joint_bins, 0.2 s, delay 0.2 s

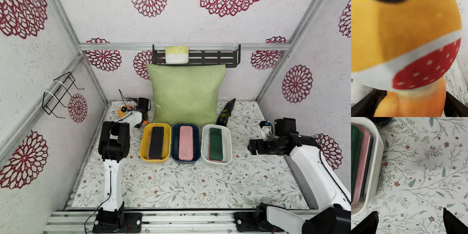R joints -12 71 58 -54 -6 -11, 281 -346 152, 41 1 -91, 1 -100 -1, 85. L joints -7 135 102 -21 -26 -73, 579 303 34, 57 35 -74, 81 -38 44, 86. Camera -57 58 793, 64 0 -77, -1 -100 0

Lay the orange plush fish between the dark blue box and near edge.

128 128 128 128 128 128 254 128 127 127 128 128 126 134
